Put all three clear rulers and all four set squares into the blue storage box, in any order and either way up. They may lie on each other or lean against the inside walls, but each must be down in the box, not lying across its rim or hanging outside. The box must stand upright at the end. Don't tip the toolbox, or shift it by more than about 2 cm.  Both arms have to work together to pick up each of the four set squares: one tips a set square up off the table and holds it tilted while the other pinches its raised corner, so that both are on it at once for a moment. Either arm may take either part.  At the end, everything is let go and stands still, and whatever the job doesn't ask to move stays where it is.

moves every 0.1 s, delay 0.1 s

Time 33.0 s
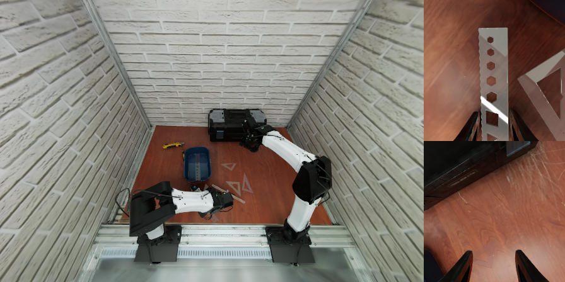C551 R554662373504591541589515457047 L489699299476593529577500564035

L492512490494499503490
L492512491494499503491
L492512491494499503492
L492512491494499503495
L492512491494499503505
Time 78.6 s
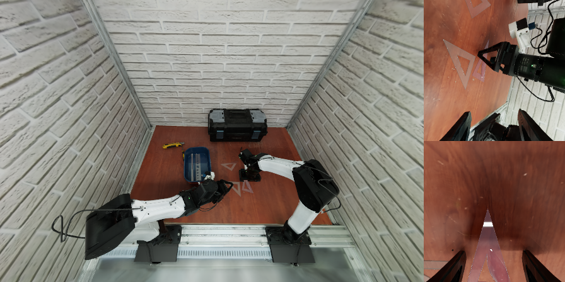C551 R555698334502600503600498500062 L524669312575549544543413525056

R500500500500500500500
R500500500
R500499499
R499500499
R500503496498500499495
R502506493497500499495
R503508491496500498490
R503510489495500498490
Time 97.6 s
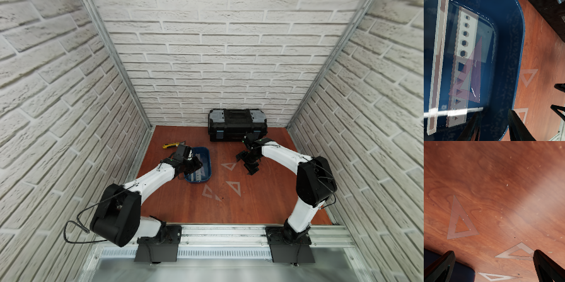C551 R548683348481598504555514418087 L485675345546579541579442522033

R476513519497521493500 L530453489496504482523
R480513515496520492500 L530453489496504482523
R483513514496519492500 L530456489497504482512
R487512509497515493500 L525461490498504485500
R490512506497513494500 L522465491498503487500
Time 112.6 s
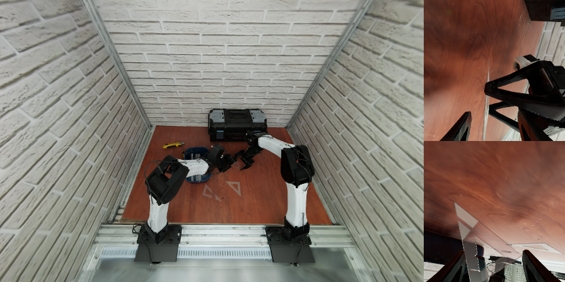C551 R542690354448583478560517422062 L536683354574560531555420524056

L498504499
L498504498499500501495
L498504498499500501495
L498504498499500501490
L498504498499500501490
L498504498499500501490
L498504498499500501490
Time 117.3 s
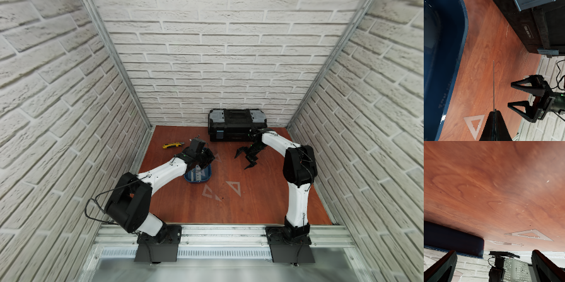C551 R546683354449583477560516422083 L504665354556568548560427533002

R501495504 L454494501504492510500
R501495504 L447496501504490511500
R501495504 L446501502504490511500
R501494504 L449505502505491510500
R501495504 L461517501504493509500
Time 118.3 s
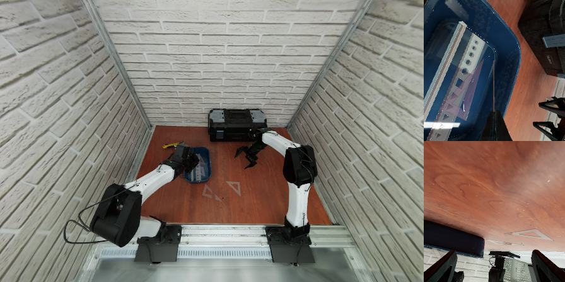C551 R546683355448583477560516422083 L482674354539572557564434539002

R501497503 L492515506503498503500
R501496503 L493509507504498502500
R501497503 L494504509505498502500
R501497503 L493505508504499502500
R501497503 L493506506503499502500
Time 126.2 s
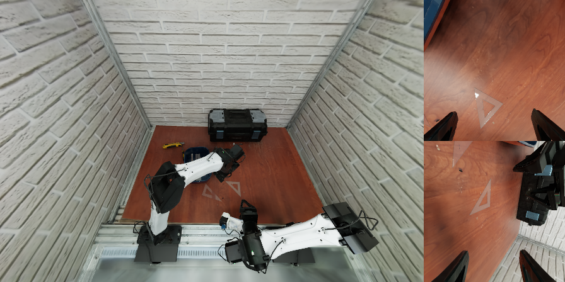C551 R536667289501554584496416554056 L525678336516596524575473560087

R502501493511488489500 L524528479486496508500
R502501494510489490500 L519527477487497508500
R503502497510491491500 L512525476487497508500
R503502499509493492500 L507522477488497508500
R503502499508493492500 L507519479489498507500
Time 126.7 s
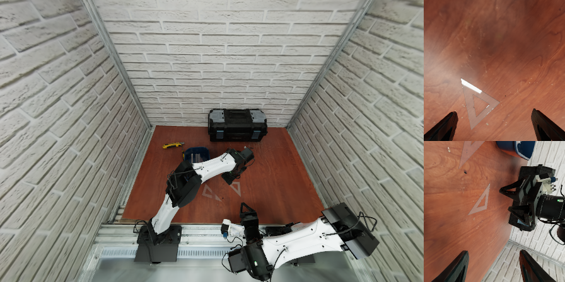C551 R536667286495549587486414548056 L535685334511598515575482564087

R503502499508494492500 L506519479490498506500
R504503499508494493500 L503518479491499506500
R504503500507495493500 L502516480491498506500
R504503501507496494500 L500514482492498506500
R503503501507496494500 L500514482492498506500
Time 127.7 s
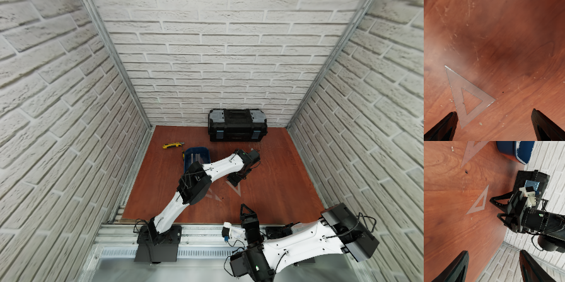C551 R536666285492547588480413545056 L542690332508599508574489566087

R503503501506497495500 L495510484494499505500
R503503501506497495500 L495511485494499505500
R503503501506497496500 L494511485494499505500
R503503501506497496500 L495511485495499505500
R503504502506497496500 L494511485495499505500
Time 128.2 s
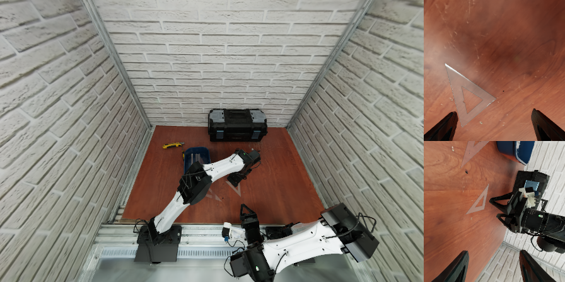C551 R536666285492547588480413545056 L542690332507599508574489566087

R503504502506498496500 L494511485495499505500
R503504502505498496500 L494511485495499505500
R503503501505498496500 L494511485495499505500
R503503501505498496500 L494511485495499505500
R502503501505498496500 L494511486495499505500
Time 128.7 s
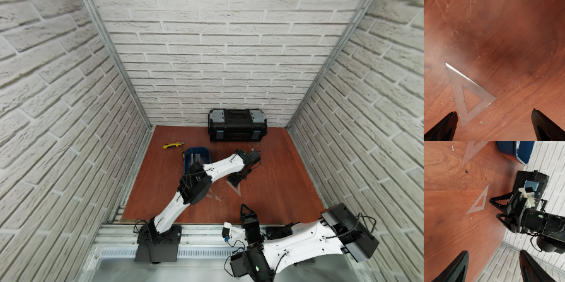C551 R536666285492547588480413544056 L542690331507599507574490566087

R502503501505498496500 L494510490496499504500
R502503501505498496500 L495507494497499503500
R502503501505498496500 L496504497
R502503501505498496500 L496504497
R502503501505498497500 L496504497
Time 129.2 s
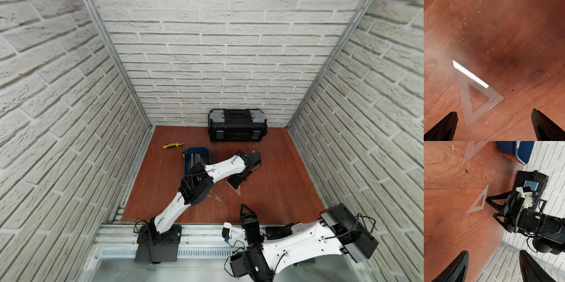C551 R536667285492546589478413543056 L541692328504600505574494567087

R503502501503498498500 L497504498
R502501501 L497504498
L497504498
L497504498
L497504498
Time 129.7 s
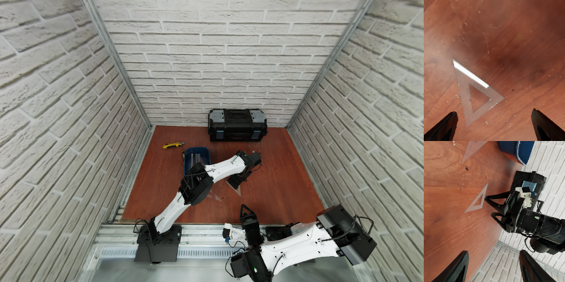C551 R537667285492543590475412540056 L541692328504600505574494567087

L497503498
L497502498
L497502499
L498502499
L498502499
L498503497500501502500
L497503496501501504500
L497506494502502505500
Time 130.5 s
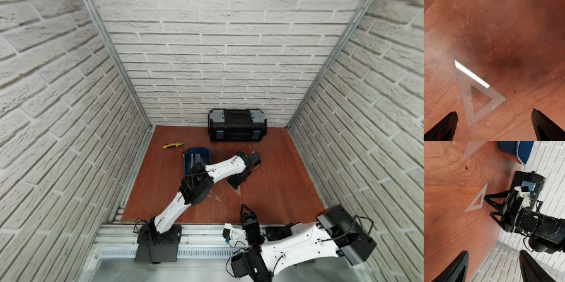C551 R537667285492543590475412540056 L541693328503600504574495567087

L497507494503502506500
L497506497504501505500
L495507500503500505500
L493508502502500505500
L493509502501500505500
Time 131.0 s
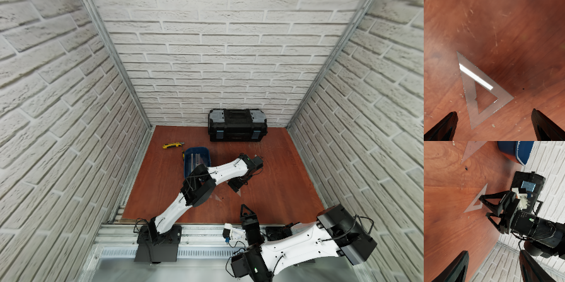C551 R537667285492543590475412540056 L541695325500600504576498565087

L493510502501500505500
L494509502501500504500
L495507503501500503500
L495506503502500503500
L495507502501500503500
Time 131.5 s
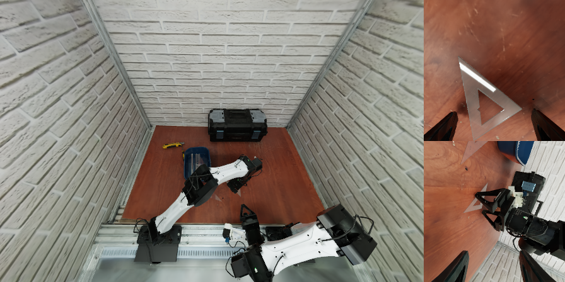C551 R537667285491543590475412540056 L540698324496600503576501565087

L494509502501500504500
L494510502501500504500
L494511502501500504500
L500500500500500500500
hold
L500499500
L499499500
L499498500
L499497500
L499497500
L496503498499500502495
L494507497498500503495
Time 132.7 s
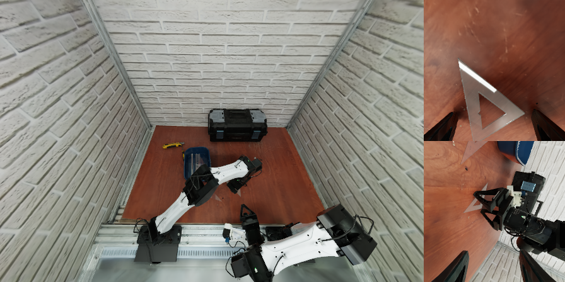C551 R537667285491543590475412540056 L539700324495600502576502565087

L493511496498500504490
L491513495497500505490
L490516494497500505490
L487518492496500507490
L485521491495500508490
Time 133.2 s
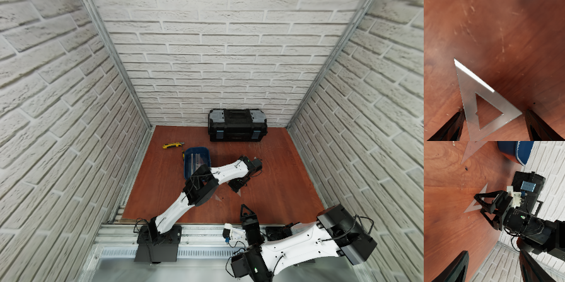C551 R537667285491543590475412540056 L540700325496600503575501566071

L483523490494501509490
L481524488494501510490
L481524488494501510491
L481524488494501510492
L481524488494501510495
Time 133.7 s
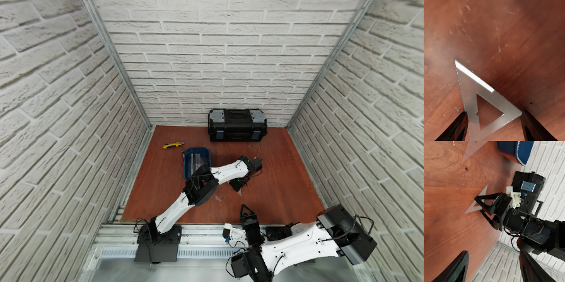C551 R537667285491543590475412540056 L541700325497600504575500566062

L481524488494501510505
L481524488494501510500
L481524488494501510500
L481524488494501510500
L481524488494501510500
L481524488494501510500
L481524488494501510500
L489512493497500505500
L497500499499500501500
L499497500500500500500
R500501503 L499495500
R500503506 L499492500
R499508514 L500485500499501497500
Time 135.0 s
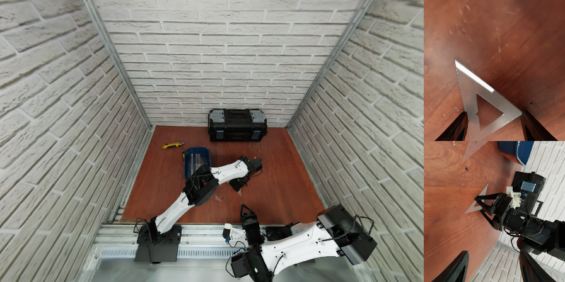C551 R537667285491543590475412540056 L541700325497600504575500566062

R497511520 L500477500497502495500
R495515527 L499471499494505491500
R491517529501500502500 L499464497491508487500
R489518530 L498462498487511483500
R486517530501498503500 L496463499485513481500
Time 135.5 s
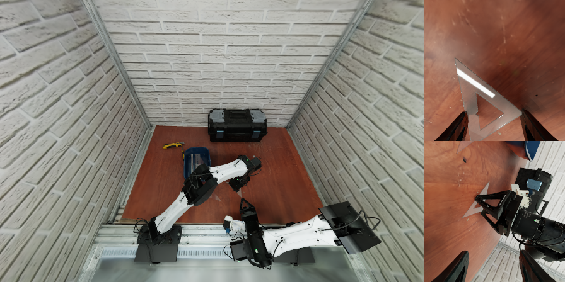C551 R539673294494544590474413541056 L541698323502600495577502563062

R484513525501497503500 L495469498483515481500
R482509520501497504500 L494475495482516482500
R483504512501497504500 L495479493483516484500
R486501508501498504500 L496481492485514486500
R489499505501499504500 L499483494489511489500
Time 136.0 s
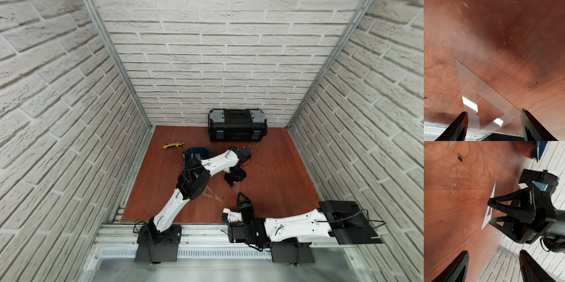C551 R537679302493544590472413540056 L537692323516595473585501553062

R493499504501500504500 L501487497492508491500
R496499503501501503500 L502492499495506494500
R497499503 L501494500497504496500
R497499503500502503500 L500494502499502497500
R497499503500502503500 L500493503500501497500
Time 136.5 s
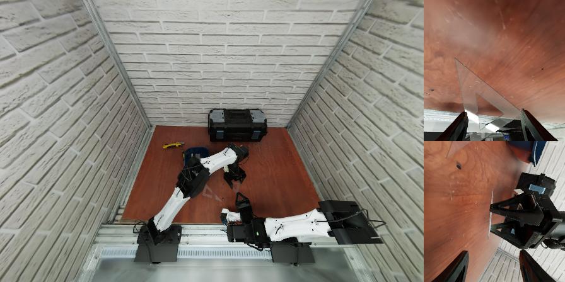C551 R536679302491543590473412540056 L537690321519591463589500546062

R497499503500502503500 L501493504500501497500
R497499503 L501493504500501497500
R497501507 L501493504500501497500
R496502510 L501493504500501497500
R495506517 L501493505500501497500
R495510519 L501495504
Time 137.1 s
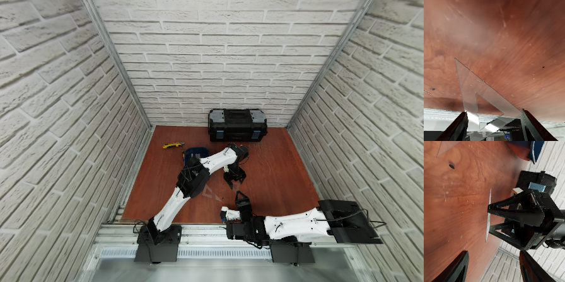C551 R536679304492543590475412540056 L537689320519591463589500545062

R495511516 L500496503
R491510513499497501500 L500497503
R489509511499496501500 L500497503
R490509511498497501500 L500497503
R490509509498497501500 L500497503
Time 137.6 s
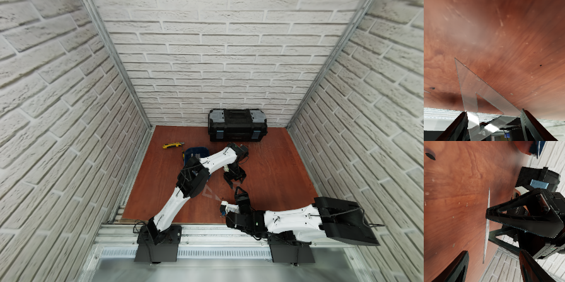C551 R536681311494541591475411539056 L537689321520591463589499545062

R491508507498497502500 L500497503
R492508506498497502500 L500497503
R493508507498497502500 L500497503
R493508507498497501500 L500497503
R493507505498497501500 L500497503
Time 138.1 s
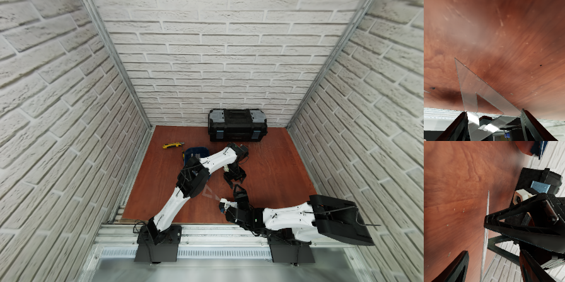C551 R536683314494542591475411539056 L537689321520591462589499545062

R493506502498497501500 L500497503
R494505500498497502500 L501498502
R495505500498498502500 L501498501
R496505500498498502500
R496505500
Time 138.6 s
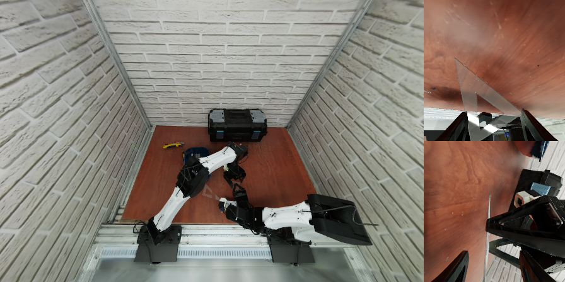C551 R535683315493542591475411539056 L537689321521590462589498545062

R496505500
R496505499
R496505499
R497505499
R497505499
R497505499
R497505499
R497505499
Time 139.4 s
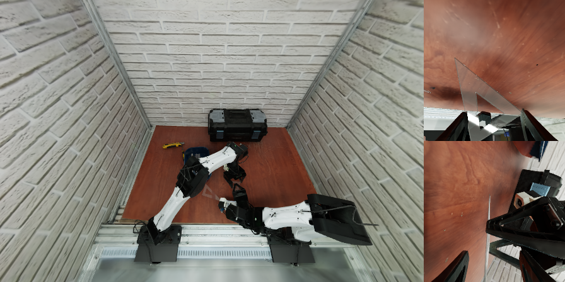C551 R535683315493542591475411539056 L537688321521590462589498545062

R497504500
R497503500
R498502500
hold
hold
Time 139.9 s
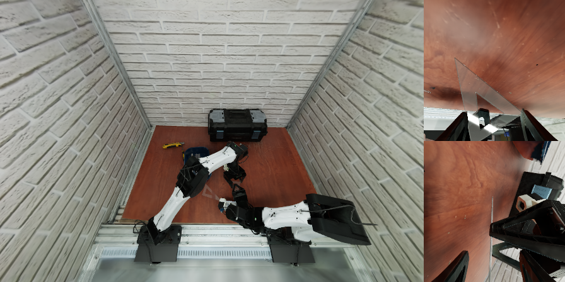C551 R534684315491543590475412540056 L537688321521590462589498545062

hold
R499500500500500500495
R500500500500500500495
R500500500500500500490
R500500500500500500490
R500500500500500500490
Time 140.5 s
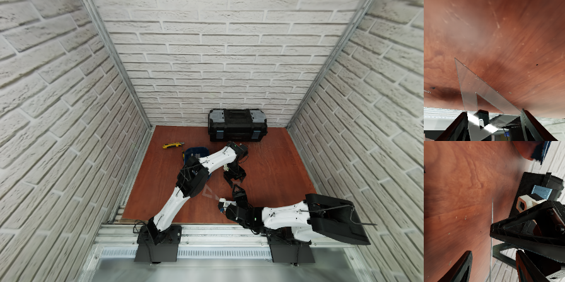C551 R534685315491543590475412540046 L537688321521590462589498545062

R500500500500500500490
R500500500500500500490
R500500500500500500490
R500500500500500500490
R500500500500500500490
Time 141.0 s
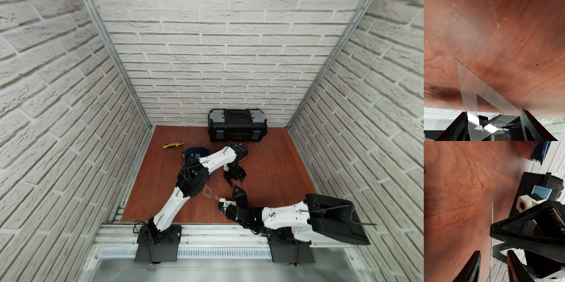C551 R534685315491543590475412540027 L537688321521590462589498545062

R500500500500500500490
R500500500500500500490
R500500500500500500492
R500500500500500500493
R500500500500500500495
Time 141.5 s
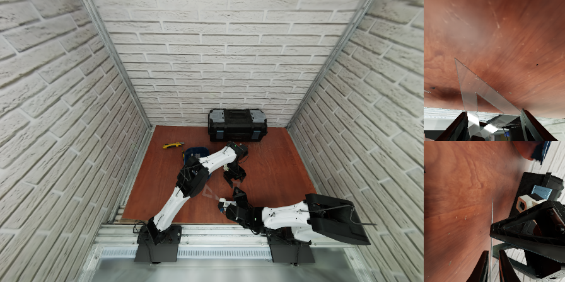C551 R534685315491543590475412540008 L537688321521590462589498545062

R500500500500500500495
R499498501
R499498501
R499498501
hold
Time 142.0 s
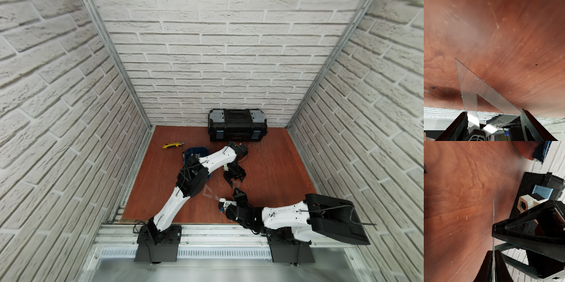C551 R534685315491543590476412540001 L537688322521590462589498545062

R499498500501500499505
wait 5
L499500500500499500522
L499499501500499500522
L496491503500499500514
L494484505
L485475508501497500500
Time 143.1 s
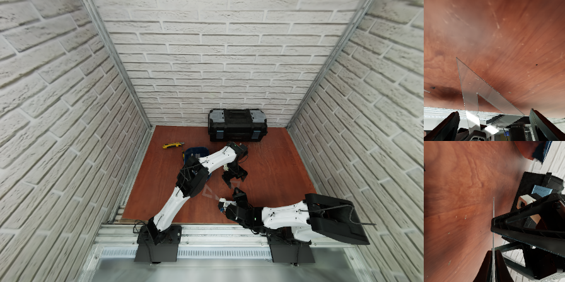C551 R534685315492543590474412540001 L537688322521590462589498545083

L477468511502494500500
L465468508503490501500
L457466505504487501500
L461470503505488500500
L464477506507486500500
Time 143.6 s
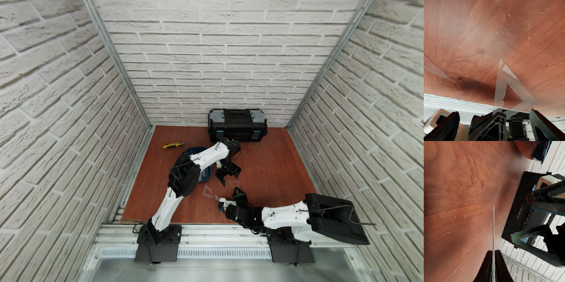C551 R534684315492543590474412540001 L526681323522590462585502553083

L463484507508485500500
L458488506508483501500
L456487508509482501500
L457488510509482500500
L457489509509482500500
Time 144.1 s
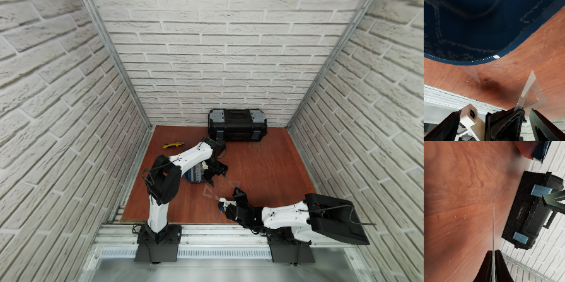C551 R534684315492543590475412540001 L509677323525592470574502567083

L468492508508486500500
R500498499 L468493507508486501500
R500496498 L465493507508486501500
R500494497 L456494506507484502500
R500494497 L464493506507486502500
